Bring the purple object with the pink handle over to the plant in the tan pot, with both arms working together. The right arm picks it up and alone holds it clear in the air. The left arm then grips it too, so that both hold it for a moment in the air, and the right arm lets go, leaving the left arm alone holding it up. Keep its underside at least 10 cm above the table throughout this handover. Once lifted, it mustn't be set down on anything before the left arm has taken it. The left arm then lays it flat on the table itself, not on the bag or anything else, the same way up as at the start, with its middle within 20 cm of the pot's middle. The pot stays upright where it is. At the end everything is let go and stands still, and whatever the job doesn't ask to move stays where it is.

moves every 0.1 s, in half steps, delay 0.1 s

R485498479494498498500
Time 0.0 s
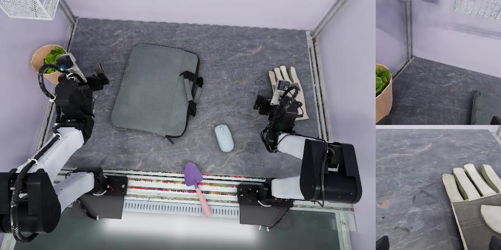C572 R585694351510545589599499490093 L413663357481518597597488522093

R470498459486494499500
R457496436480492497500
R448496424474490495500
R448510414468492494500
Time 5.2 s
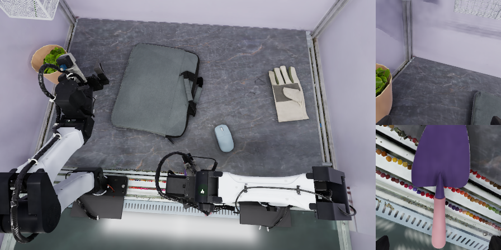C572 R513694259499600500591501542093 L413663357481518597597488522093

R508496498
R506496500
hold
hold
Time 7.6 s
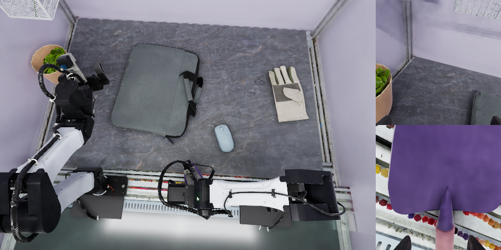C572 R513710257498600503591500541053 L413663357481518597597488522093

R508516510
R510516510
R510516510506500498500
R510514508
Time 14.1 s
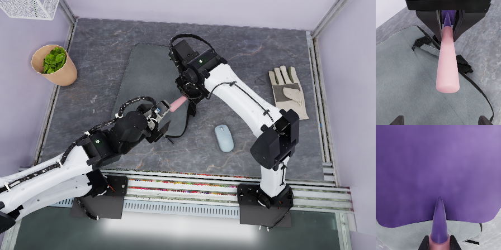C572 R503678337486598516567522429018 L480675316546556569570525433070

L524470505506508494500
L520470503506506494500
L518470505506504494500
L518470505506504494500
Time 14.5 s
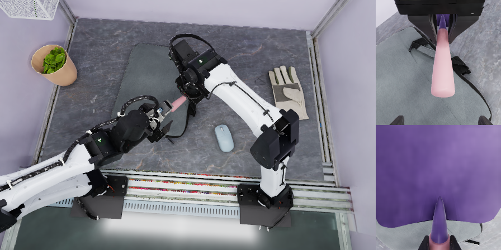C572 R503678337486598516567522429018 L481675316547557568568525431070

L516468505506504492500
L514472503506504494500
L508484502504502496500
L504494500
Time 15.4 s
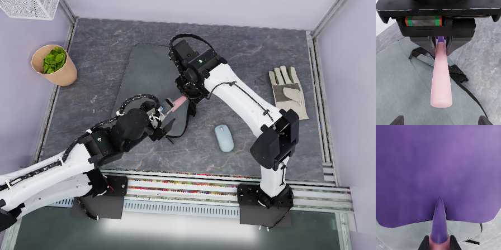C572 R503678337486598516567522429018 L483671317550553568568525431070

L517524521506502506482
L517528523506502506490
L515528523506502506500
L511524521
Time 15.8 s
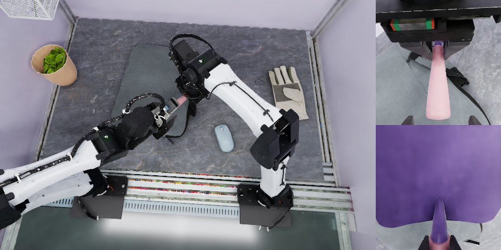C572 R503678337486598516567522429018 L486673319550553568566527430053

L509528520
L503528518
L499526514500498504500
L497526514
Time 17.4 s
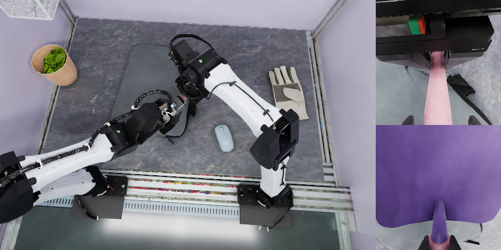C572 R503678337486598517567522429018 L490678325549552570566530431052

hold
hold
hold
hold
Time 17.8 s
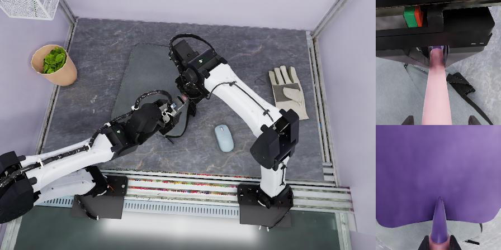C572 R503678337486598517567522429018 L490679324549553569565530431052

L500500500500500500460
L500500500500500500460
L500500500502500500467
L502500498500502500476
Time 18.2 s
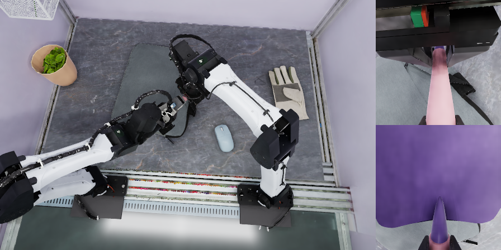C572 R504679336486598516567521429018 L490679325549553569566530431025

L500500500500500500476
L500500500500500500476
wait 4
R498498500500500502534
R498498500500500502534
R500498500500500502528
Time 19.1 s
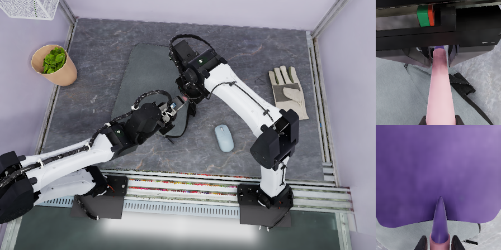C572 R504678337486598516567521429024 L490679325549553569566530431025

hold
R502500496
R502500496
R502500494
R508484494498500500528
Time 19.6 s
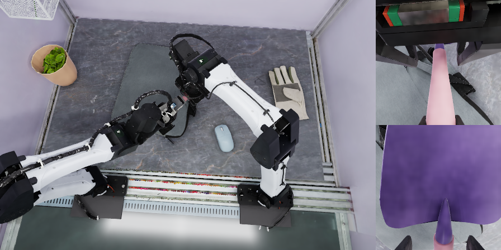C572 R503678337486598517567522429052 L490679325549553569565530431025

R514468491498500500528
R534448492498500500516
R552434491
R550444490
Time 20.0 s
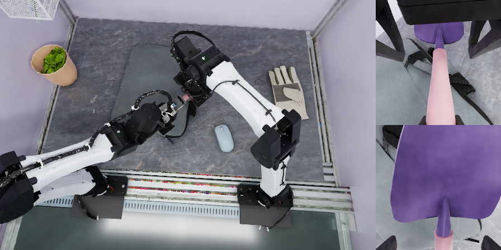C572 R505675338486598517566522428079 L490679325549553569565530431025

R562442489 L481496489
R568444491502494502500 L461494478
R554454491502492502500 L461494478
R548464492502494500500 L443490489500494498490
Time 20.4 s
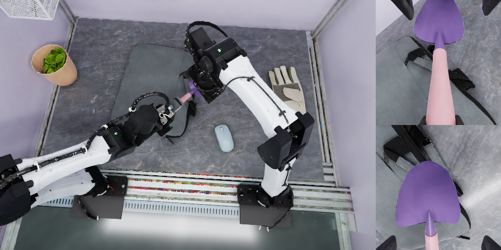C572 R514669339486598517564522427080 L487679323549553569566530431025

R535478486500492498500 L430492497498490496490
R529484485498492498500 L414498500496486496490
R521486485498492500500 L412498504494486496490
R515486485500494500500 L416500508492486494490
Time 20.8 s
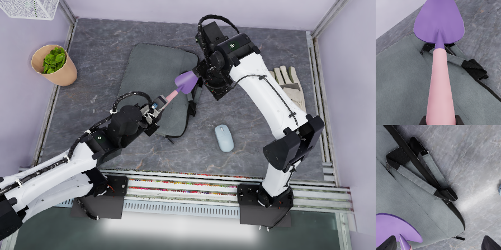C572 R520666340486598517565522427080 L475677324546551573571528436025

R511488485500494500500 L416506510490486494490
R507490484500494500500 L446508501492494496490
R505490484 L448508503492496496490
R505490484 L444508509494494494490
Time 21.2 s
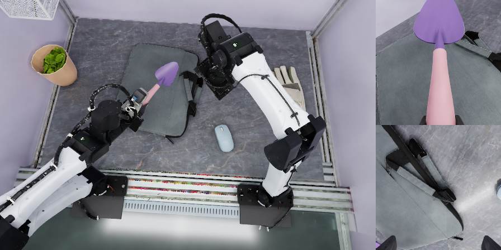C572 R521666340486598517565522428080 L462676327540551576579524443025

R505490488 L425506516494488494490
R504494492 L450504506496494494490
R500500496 L456502506496498494490
L448504511496496492490
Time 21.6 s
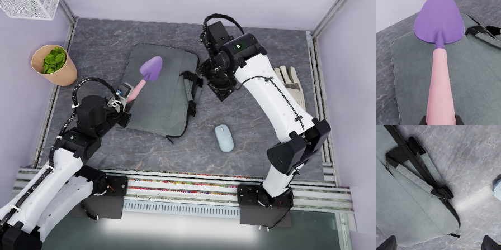C572 R521664338485597517566523429080 L451677330534552579584520450025

L429506519494490492490
L455506512496496494490
L461508512496498492490
L455502516498498492490
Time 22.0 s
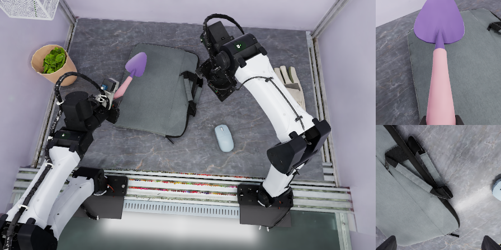C572 R521664338485597517567522429080 L440679334529553579589516457025

L433502525498492490490
L457494520502496494490
L461486524506498494490
L453480530508496494490
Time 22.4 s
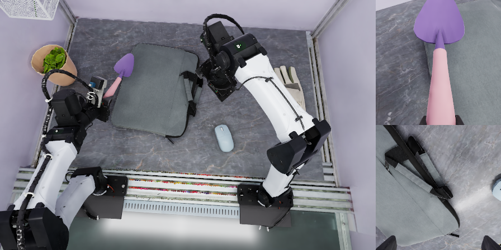C572 R521664338485597517567522429080 L430683335525557578592510463025

L432486539506490492490
L454482532508494494490
L458484532510496496490
L452488532510494496490
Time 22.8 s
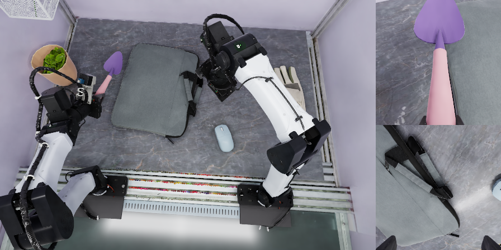C572 R521664338485597517567522429080 L420686339521559578595505470025

L430500537508488494490
L450492532510494496490
L458498532510494498490
L458506534512494497490
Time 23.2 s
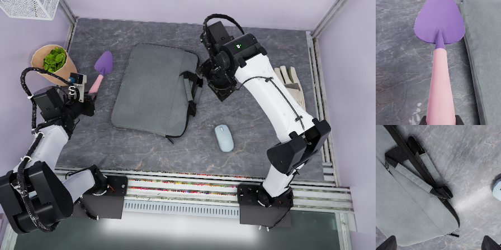C572 R521664338485597517567522429080 L411691341517560578597501478025

L444524537508488496490
L447540531508490496490
L463540526510496498490
L477536521512500499490
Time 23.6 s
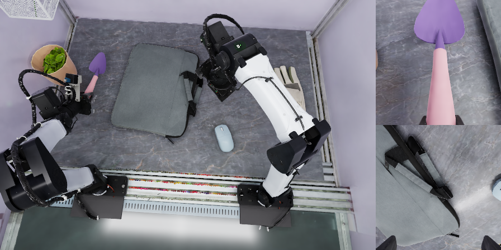C572 R521664338485597517567522429080 L403699345514560579599499484025

L487526517512502501490
L493520512512504501490
L495512512510504502490
L496512510510504502490
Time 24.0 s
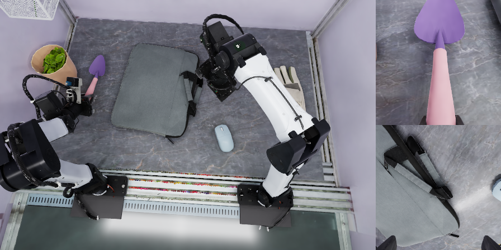C572 R521665338485598516567522429080 L401705346513559580599498485025

L498512506508504502490
L500510504506504502490
L502510504
L502510504
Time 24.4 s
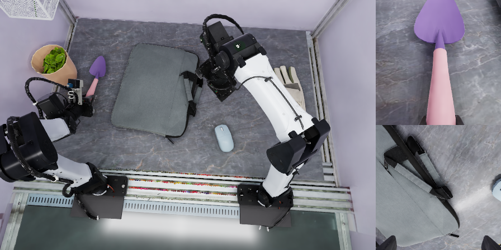C572 R521665338485598516567522429080 L401708347513558581599499485025

L504514502
L504512500
L504506502
hold
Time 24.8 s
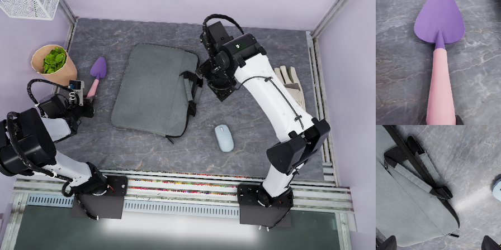C572 R521665338485598516567522429080 L400711347513557581599500485025

L504498502
L504500500
L506500500
L504502498
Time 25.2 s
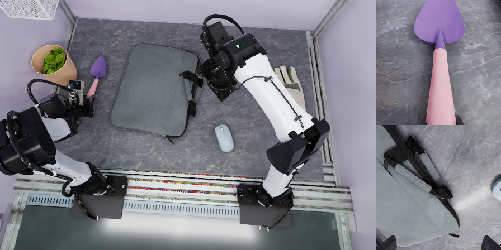C572 R521665338485598516567522429080 L400710347513557582599500484025

hold
hold
hold
hold
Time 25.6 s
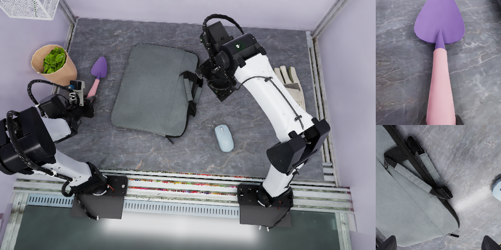C572 R521665338485598516567522429080 L401711347514556582599500483025

hold
L500504500
L500508500
L500508500500498498524
L500504500500498500524
L500498502500500500521
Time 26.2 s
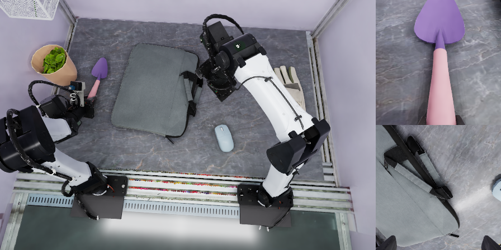C572 R521665338485598516567522429080 L401712347514556581599499483037

hold
hold
hold
L498476490500498500506
L495452482500498498506
